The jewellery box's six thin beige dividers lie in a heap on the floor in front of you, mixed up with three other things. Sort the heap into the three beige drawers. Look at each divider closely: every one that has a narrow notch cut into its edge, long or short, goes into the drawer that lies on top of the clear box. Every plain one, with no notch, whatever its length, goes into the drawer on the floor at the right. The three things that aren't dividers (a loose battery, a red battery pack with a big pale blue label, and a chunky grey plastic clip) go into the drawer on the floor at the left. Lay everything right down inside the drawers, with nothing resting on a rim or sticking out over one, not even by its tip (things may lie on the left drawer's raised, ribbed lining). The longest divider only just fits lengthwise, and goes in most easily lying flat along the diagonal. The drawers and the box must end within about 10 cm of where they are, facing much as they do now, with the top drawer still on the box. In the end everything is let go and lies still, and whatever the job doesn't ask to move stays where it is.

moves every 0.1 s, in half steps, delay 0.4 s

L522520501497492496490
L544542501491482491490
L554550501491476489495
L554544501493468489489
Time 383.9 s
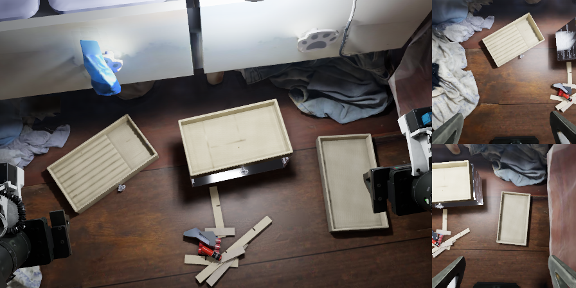C571 R577664293491587548599501516094 L432665274496590544599499512094

L550540500497462490489
L554542501497458490494
L534528500499466492500
L532528502499464492489
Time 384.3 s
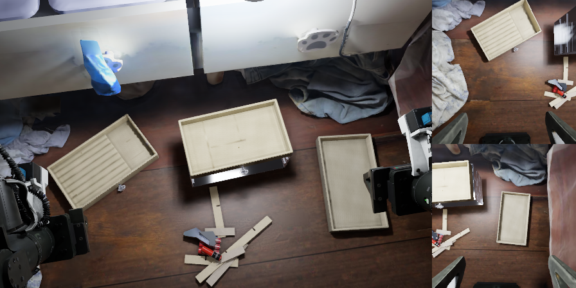C571 R577664293491587548599501516094 L440673274499593536599495515082

L538534505497462492489
L554550503493460491494
L538534503497468494500
L535538506495464495489
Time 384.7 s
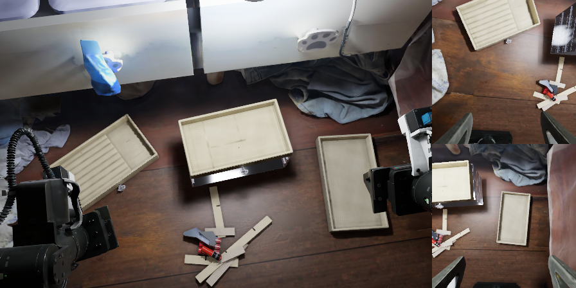C571 R577664293491587548599501516094 L449681274499595531596492528072

L539546507493462495489
L554562507487460492494
L538548503491468495500
L535546506491464495490
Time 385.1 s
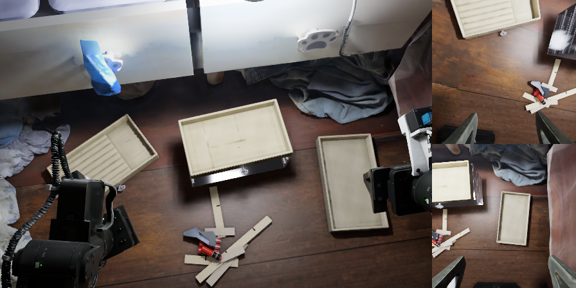C571 R577664293491587548599501516094 L457687274500596528591489540061

L542548505492462497490
L556562503486462496495
L538550501490468497500
L536548502490466497500
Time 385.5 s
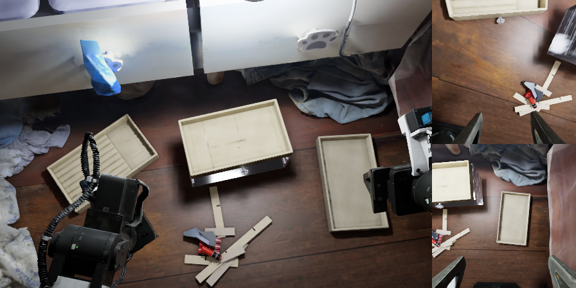C571 R577664293491587548599501516094 L465695275500598522584488552050

L542548501490464497500
L556562501486462496500
L541552497488470499500
L539550497486466498500
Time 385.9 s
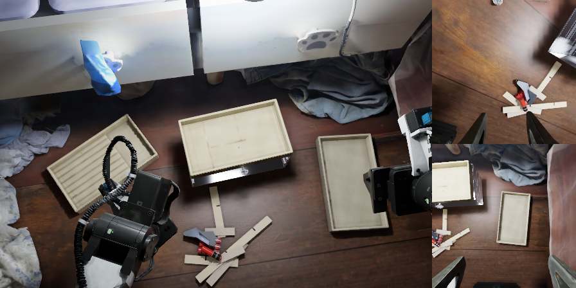C571 R577664293491587548599501516094 L473702275500599517576489564043

L545550495486464496500
L555558495484464498500
L547548494486470496500
L537540496488472497500
